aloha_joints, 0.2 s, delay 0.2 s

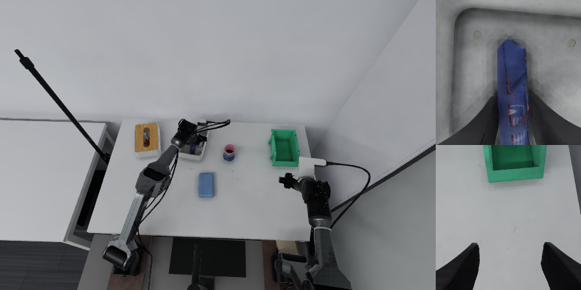R joints -5 64 -52 0 50 -1, 276 -320 207, 53 -6 -85, -10 -100 1, 51. L joints -22 150 -140 5 68 -23, 544 103 18, 29 0 -96, -3 -100 -1, 26. Camera -87 -33 1006, 53 1 -85, 4 -100 2
[-0.386, 2.619, -2.437, 0.092, 1.181, -0.394, 0.29, -0.085, 1.120, -0.908, 0.007, 0.878, -0.013, 0.58]

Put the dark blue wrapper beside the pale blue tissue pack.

[-0.400, 2.434, -2.346, 0.165, 1.147, -0.420, 0.00, -0.085, 1.120, -0.908, 0.007, 0.878, -0.013, 0.57]
